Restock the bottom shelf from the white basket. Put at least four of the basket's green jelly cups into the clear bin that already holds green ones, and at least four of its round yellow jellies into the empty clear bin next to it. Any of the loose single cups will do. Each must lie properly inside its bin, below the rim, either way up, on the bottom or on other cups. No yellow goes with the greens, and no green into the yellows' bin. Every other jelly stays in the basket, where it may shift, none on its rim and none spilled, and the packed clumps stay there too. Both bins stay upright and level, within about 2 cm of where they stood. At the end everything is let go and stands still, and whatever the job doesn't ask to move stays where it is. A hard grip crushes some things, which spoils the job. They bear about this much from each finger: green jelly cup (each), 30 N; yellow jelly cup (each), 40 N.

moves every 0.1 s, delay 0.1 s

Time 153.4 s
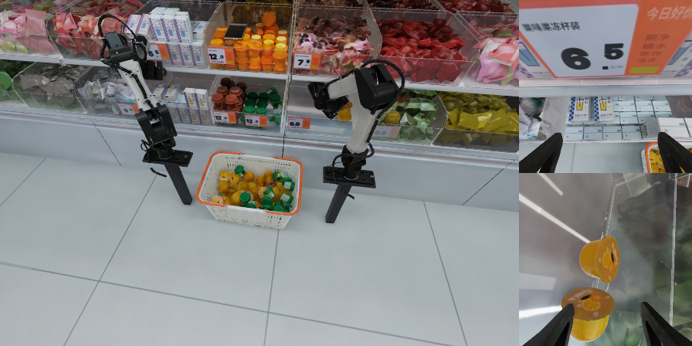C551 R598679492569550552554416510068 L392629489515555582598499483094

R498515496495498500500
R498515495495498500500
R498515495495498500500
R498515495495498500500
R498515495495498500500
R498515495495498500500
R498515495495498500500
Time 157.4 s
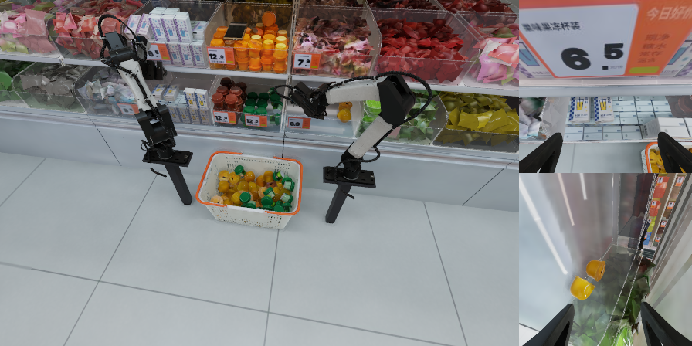C551 R568661477541545580511411544068 L392629489515555582598499483094

R478481464489487503500
R485485474491491503500
R484495478490492500500
R480505480489491498500
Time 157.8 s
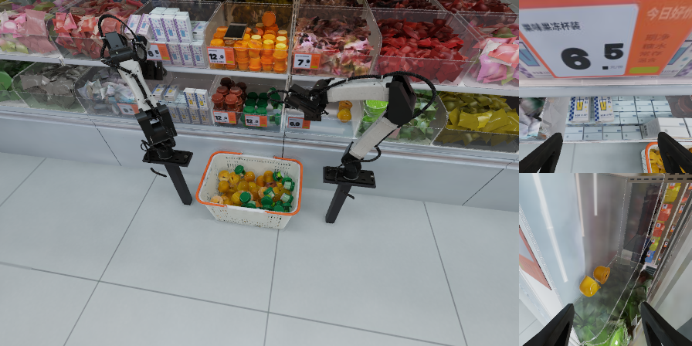C551 R560658468528553580506416554068 L392629489515555582598499483094

R475508482489490497500
R470511482489489498500
R469512482489488499500
R467511482490487500500
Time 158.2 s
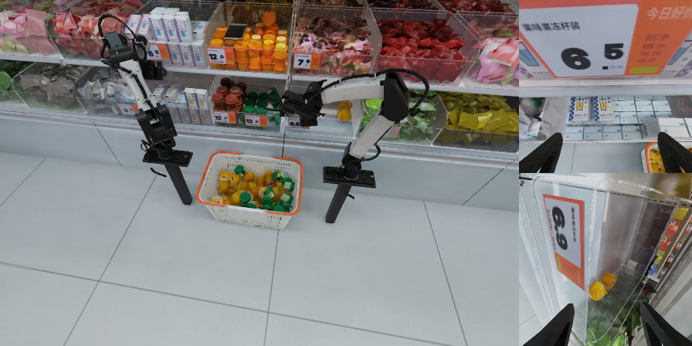C551 R552663463522560577495422563068 L392629489515555582598499483094

R465513483490487501500
R461515484490487502500
R457517485491487503500
R463512488493489504500
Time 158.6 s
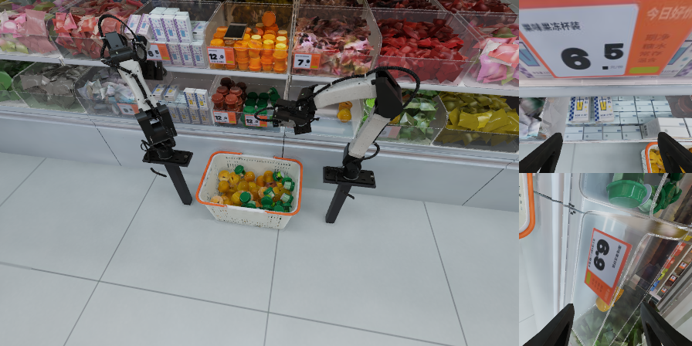C551 R544670457515568572484430570068 L392629489515555582598499483094

R463513488492489503500
R462515488491488502500
R459520487490487501500
R457523486490486501505
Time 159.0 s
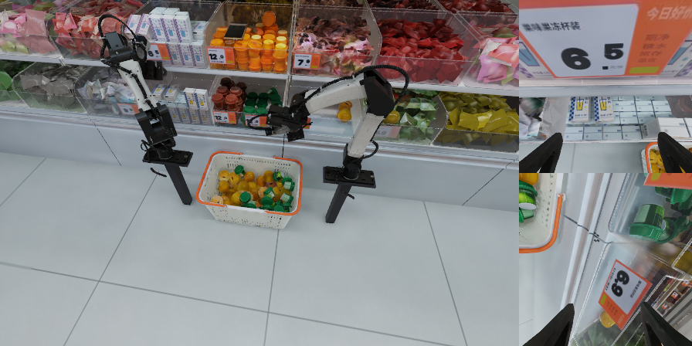C551 R535677453510574567477436574068 L392629489515555582598499483094

R456523487490485501505
R455522488490485502500
R455523489489485502500
R455524489489485502500
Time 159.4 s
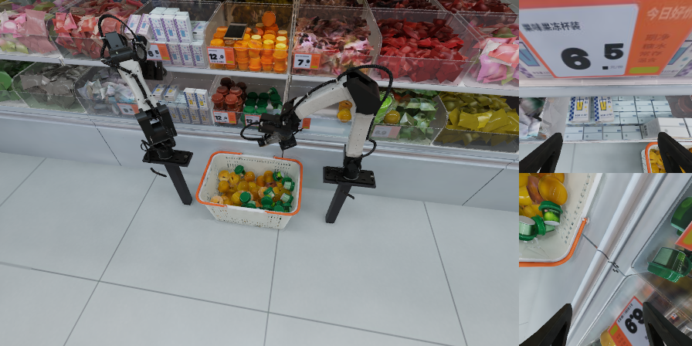C551 R527686450506579561467444576073 L392629489515555582598499483094

R454526489489485501500
R462517491492487502500
R463518492491487502500
R462520493491487502500
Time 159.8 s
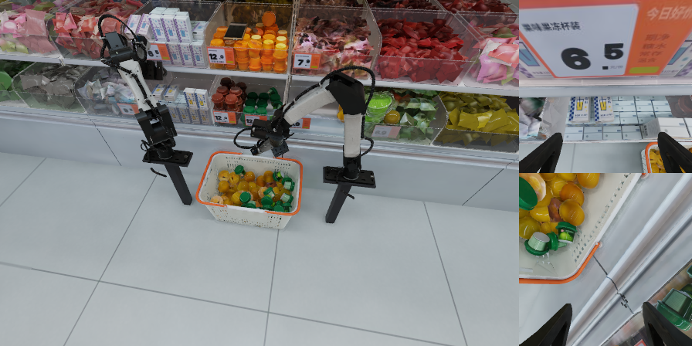C551 R517697448501585552456454577073 L392629489515555582598499483094

R458527494489486501500
R467519496492489502500
R468519496491489502500
R465520496491488502500
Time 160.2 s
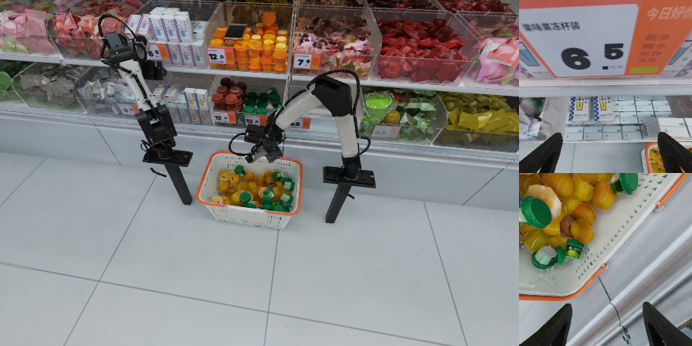C551 R510706446499590544447462576073 L392629489515555582598499483094

R460527496490486501500
R470521498492489501500
R471521498491489501500
R468522498490488502500
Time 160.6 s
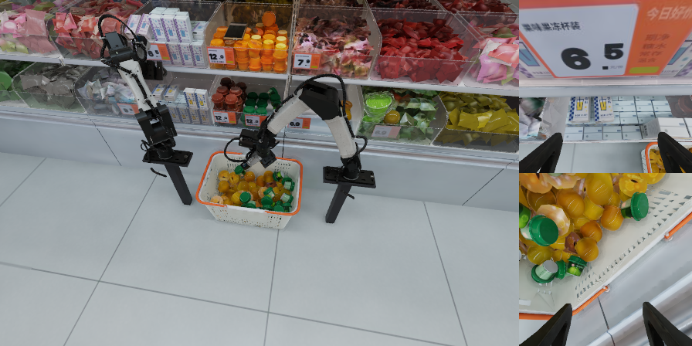C551 R503715444497593537439469573073 L392629489515555582598499483094

R462529497489487502500
R472522497491489502500
R474523496491488501500
R471524497490487502500
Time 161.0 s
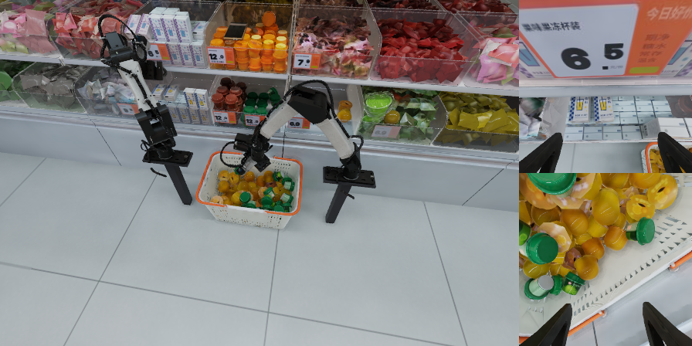C551 R496725443495595530432475569073 L392629489515555582598499483094

R465531497489486501500
R474524498491489501500
R476524496490489501500
R476522496490489502500
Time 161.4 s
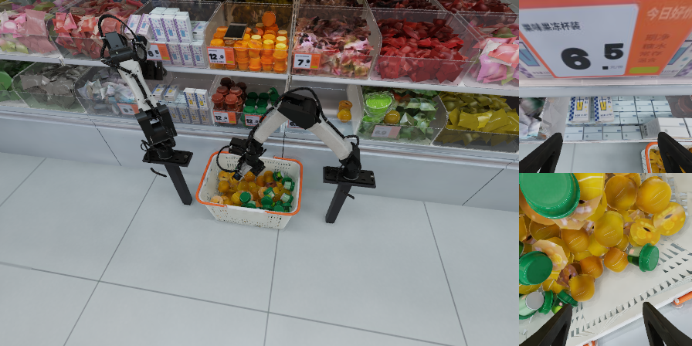C551 R489733443493597523426480564073 L392629489515555582598499483094

R474524497490489502500
R481522497491490501500
R485519498492492501500
R486515499494493501500
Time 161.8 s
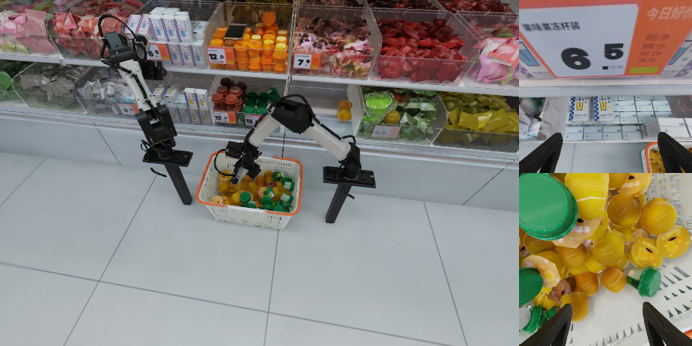C551 R484741442492598515421484559073 L392629489515555582598499483094

R487512500494495501500
R489510500495495500500
R492509500495496500500
R495509500495496499500
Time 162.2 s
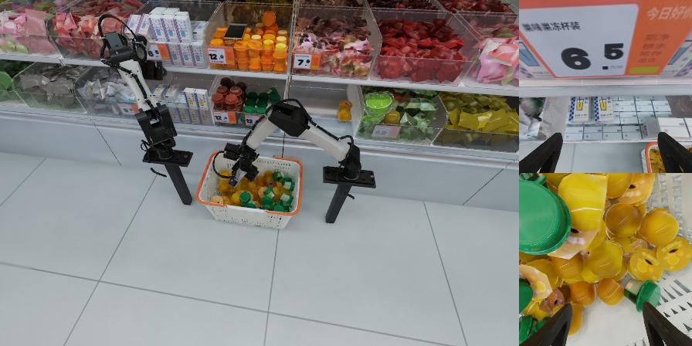C551 R480746442490599512418485556073 L392629489515555582598499483094

R497508500495497499500
R497504502498498499500
R497499504500499500500
R497498504
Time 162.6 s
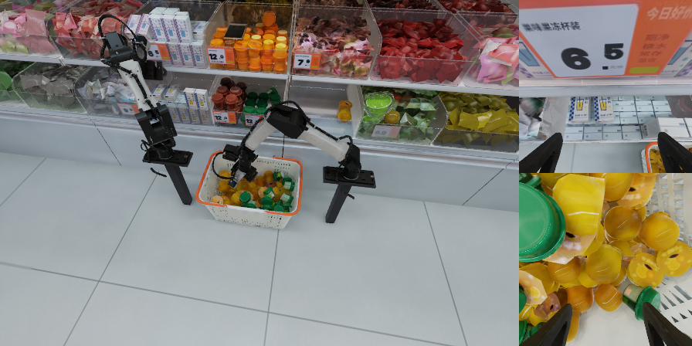C551 R479748442490599511418485555073 L392629489515555582598499483094

R497498503
R497498503
R497498503
R497498503
R497498503
R497498503
R499499503
R502500502
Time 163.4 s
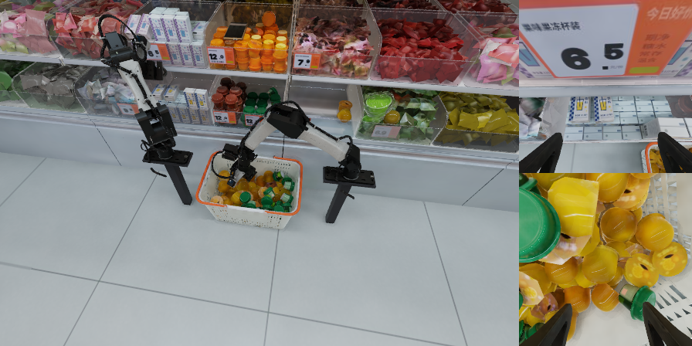C551 R477747442489599512418484554073 L392629489515555582598499483094

R504502501
R504502500
R504502499
R504502499
R503502500
R503502500
R503502500
R504502500
R504502499
R504502499
R503502499
R503502499
R503502499
R503502500
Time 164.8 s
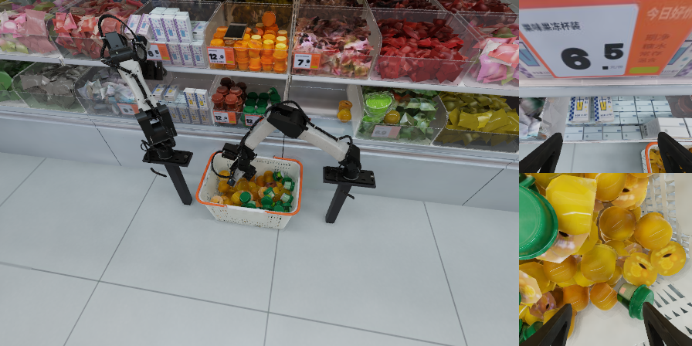C551 R478747443489599512417484554073 L392629489515555582598499483094

R503502500
R503502499
R502504496494497501500
R502507492489493503500
R506513492485491504500
R509518492483490505500
R505523493486491506500
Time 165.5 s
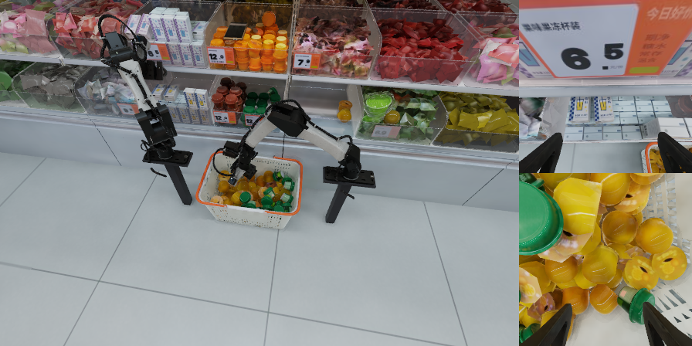C551 R478747443488599506416486552073 L392629489515555582598499483094

R498524494488492506500
R492532489492494505500
R487534487494496505500
R485532487497498505500
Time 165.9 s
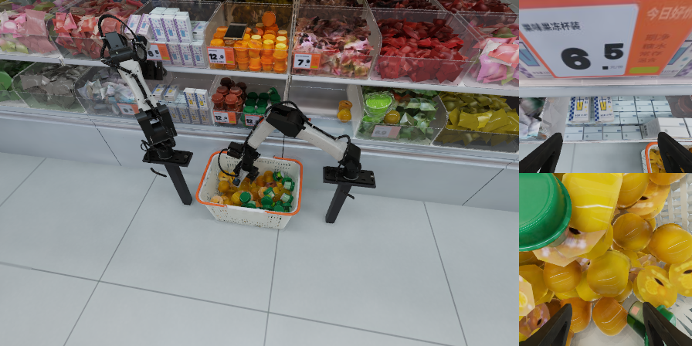C551 R480757444486599495413490548073 L392629489515555582598499483094

R486518489497499505500
R486513490498499504500
R485511491498499504500
R486513490498499504500
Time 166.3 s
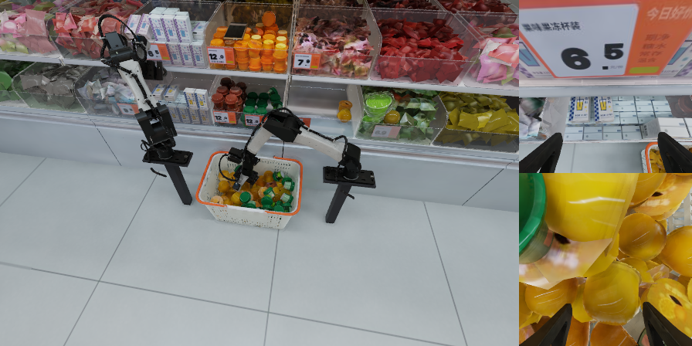C551 R479764444485599494413490548073 L392629489515555582598499483094

R491515488498499503500
R494513487497499502500
R494512489498499502500
R494508492498500502500
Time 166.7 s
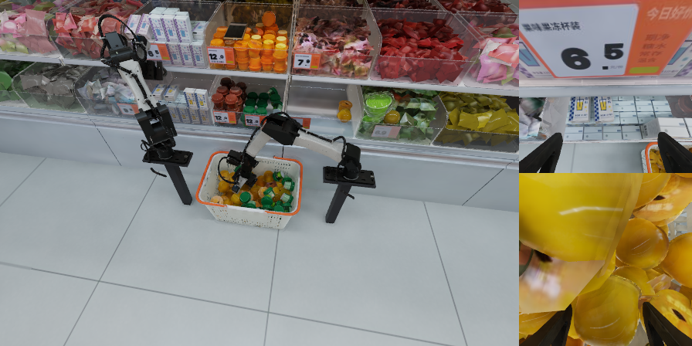C551 R477768443484599494413489547073 L392629489515555582598499483094

R496505496499501502500
R499503499500501501500
R500502501501502500500
hold
R500502499
R500502499
R500502499
R500502499
R499502499
R499502499
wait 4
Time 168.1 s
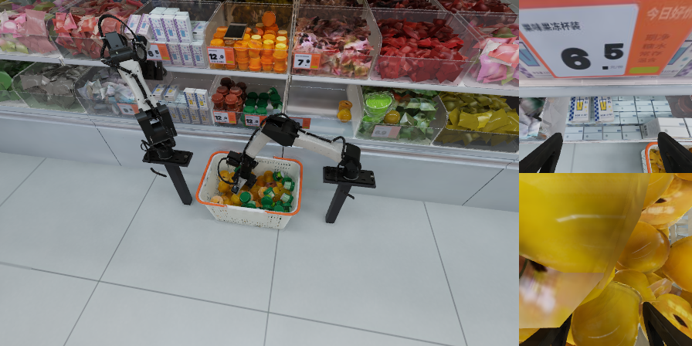C551 R477769442484598494412489547073 L392629489515555582598499483094

R500502501501501501495
R501502501501500500495
R502502500501500500494
R503501499500500499494
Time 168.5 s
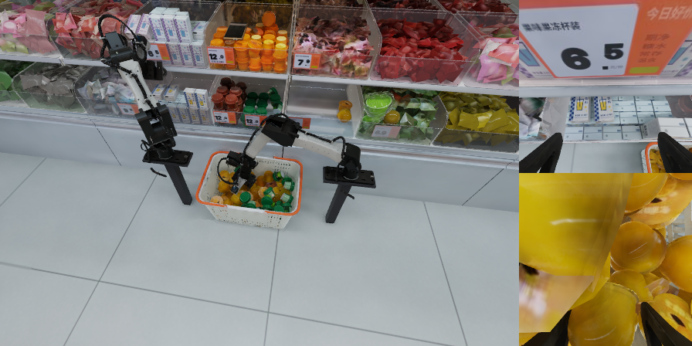C551 R476769443483598494413487548068 L392629489515555582598499483094

R503501499500500499494
R503501499500500499494
R503501499500499499494
R502501498499499500494
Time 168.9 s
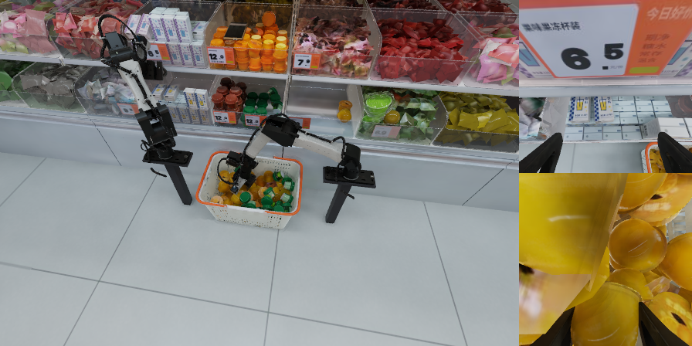C551 R476770443483598495413487548060 L392629489515555582598499483094

R502501498499499500494
R502500498499499500495
R503501498499499499495
R500486498500500500507
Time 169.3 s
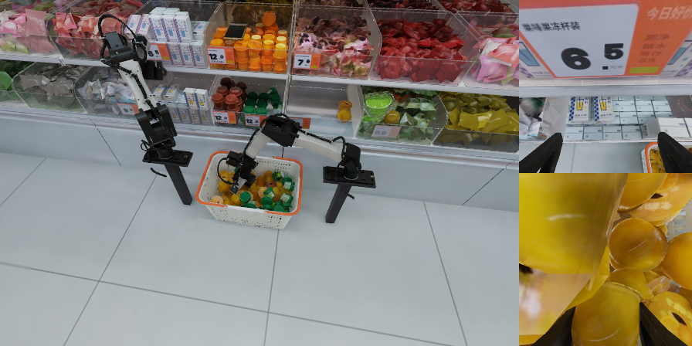C551 R476770443483598496413487549059 L392629489515555582598499483094

R496472499501500502500
R498461500502502502500
R501452499503503501500
R501440501505506502500
